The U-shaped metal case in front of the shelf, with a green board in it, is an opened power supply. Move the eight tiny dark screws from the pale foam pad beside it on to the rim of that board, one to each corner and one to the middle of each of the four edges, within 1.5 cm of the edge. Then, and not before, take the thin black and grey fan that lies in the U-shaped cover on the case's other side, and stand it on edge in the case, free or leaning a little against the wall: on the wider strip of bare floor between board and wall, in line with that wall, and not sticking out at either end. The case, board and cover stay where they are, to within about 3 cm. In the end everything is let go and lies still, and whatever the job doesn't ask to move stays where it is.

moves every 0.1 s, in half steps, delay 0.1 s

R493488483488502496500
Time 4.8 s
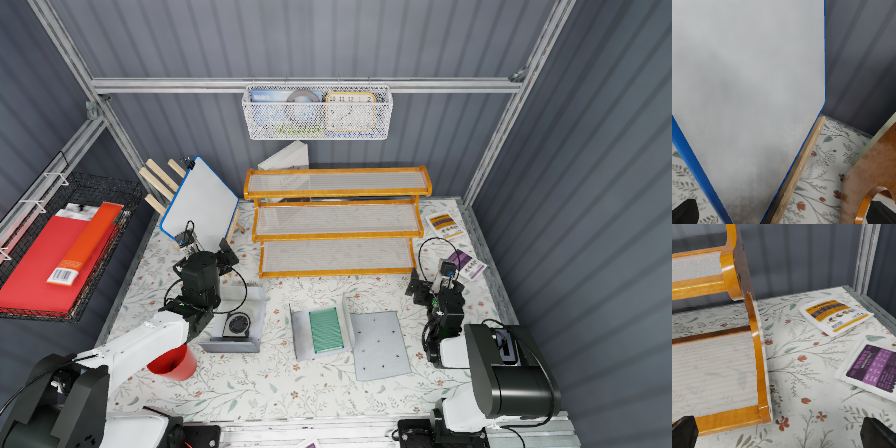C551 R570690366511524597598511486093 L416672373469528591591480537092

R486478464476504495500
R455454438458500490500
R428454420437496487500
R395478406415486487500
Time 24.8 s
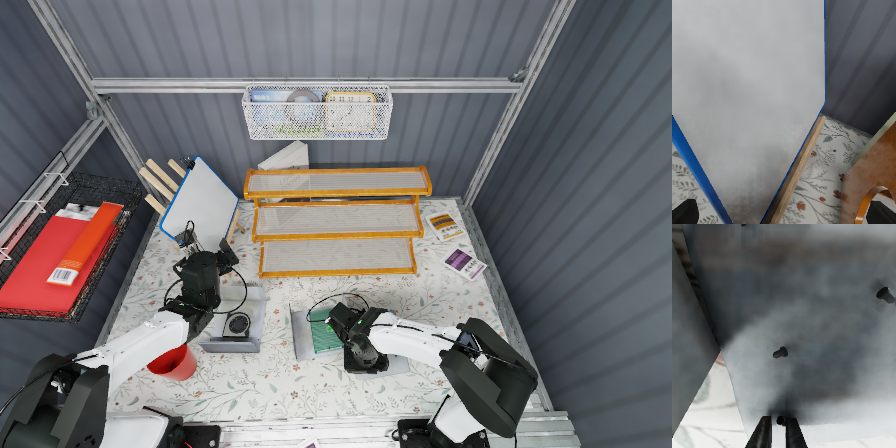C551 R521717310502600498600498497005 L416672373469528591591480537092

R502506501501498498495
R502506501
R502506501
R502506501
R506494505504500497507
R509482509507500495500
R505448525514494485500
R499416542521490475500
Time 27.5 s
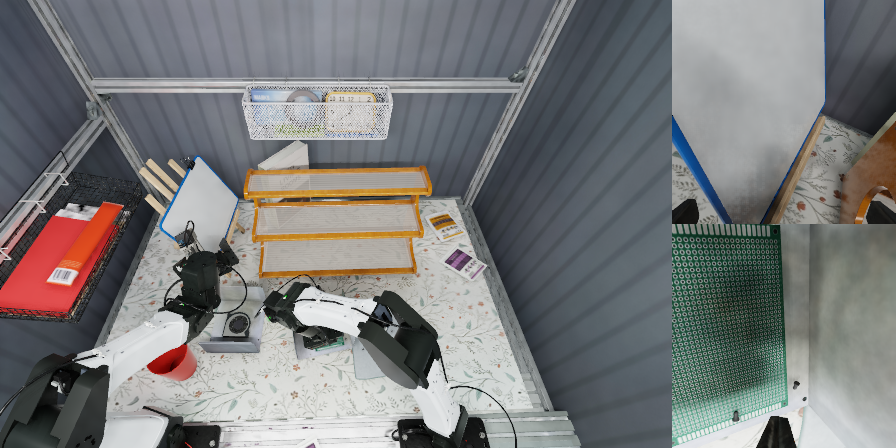C551 R504711330544589514588454514000 L416672373469528591591480537092

R535508506494496481500
R528506503497496487500
R522504500499496488500
R522502500499496488500
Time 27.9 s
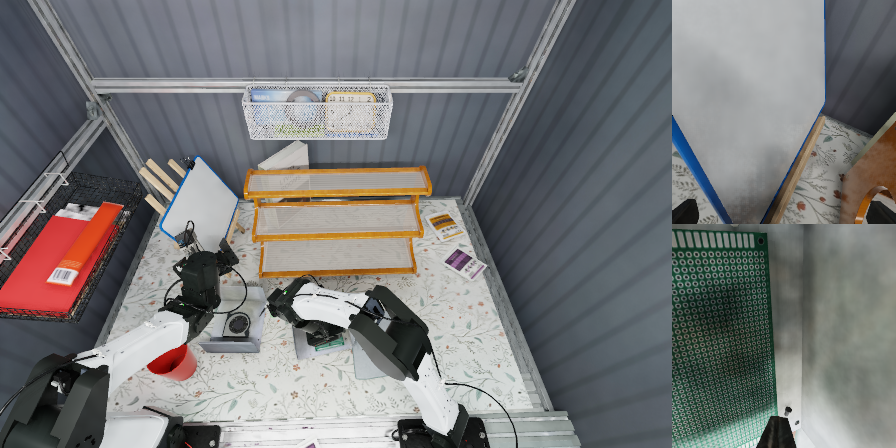C551 R506713331547588512586452516000 L416672373469528591591480537092

R520500501498496490500
R520500501498496490500
R518500500500496491500
R518500500500496491500
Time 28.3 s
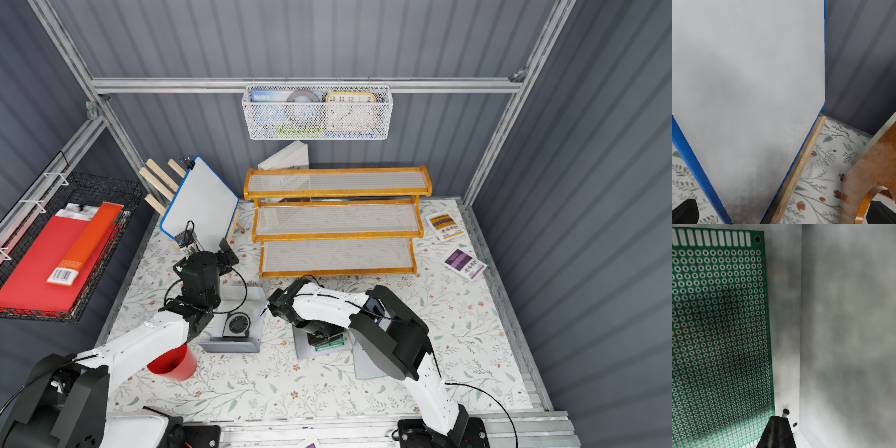C551 R507713331547587512586451516000 L416672373469528591591480537092

R514500498500498491500
R510498498499498493500
R507498499
R506498496
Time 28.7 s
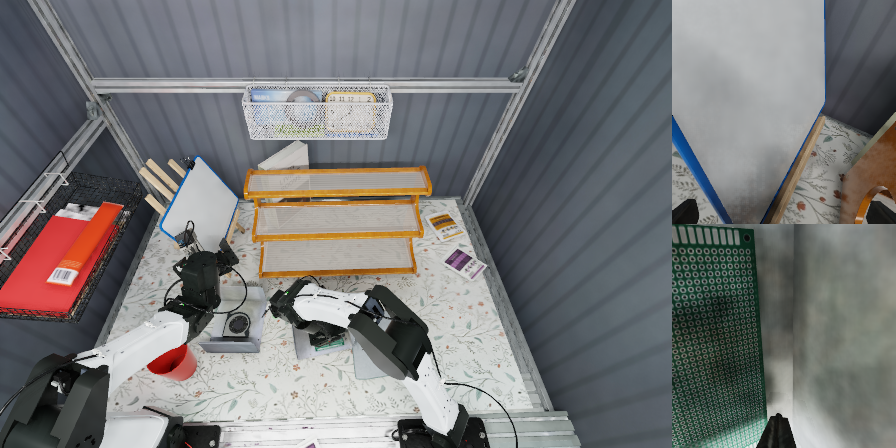C551 R508713331550586513584449517000 L416672373469528591591480537092

R504498497
R503498499
R501498498
hold
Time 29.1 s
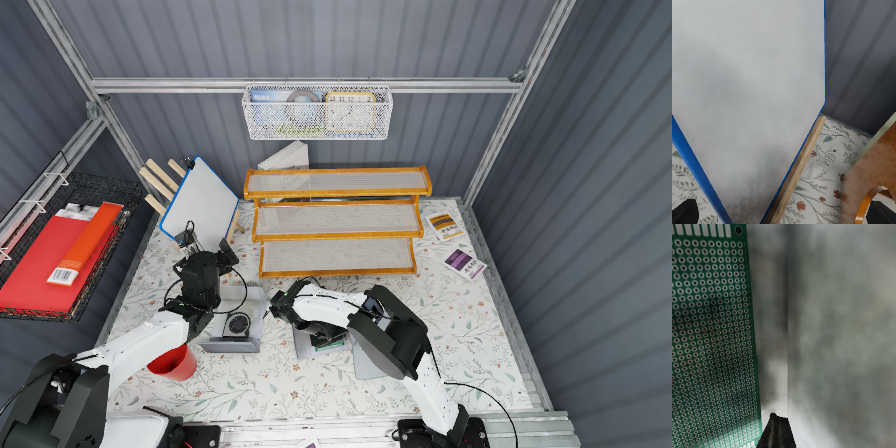C551 R509713331551585512583448518000 L416672373469528591591480537092

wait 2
R497502510501502503500
R498504517501506503500
R497510519502506501500
R497514514500504500500
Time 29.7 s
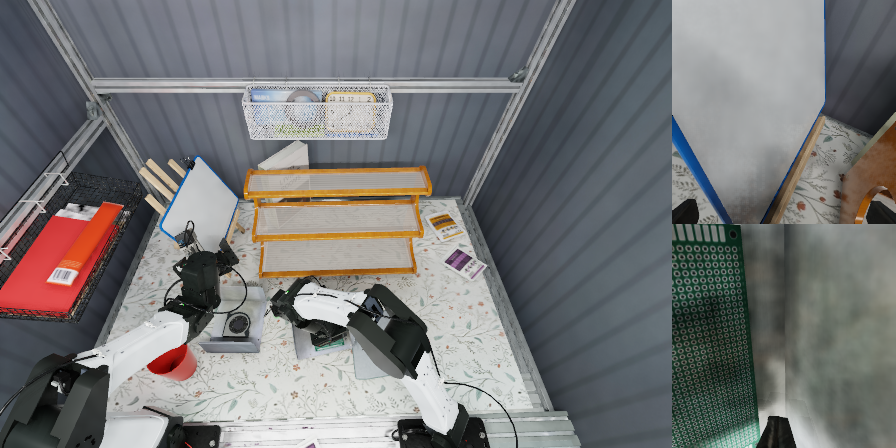C551 R509714332551585511584448516000 L416672373469528591591480537092

R497514505
R496512504498500499500
R496508504
R495504506
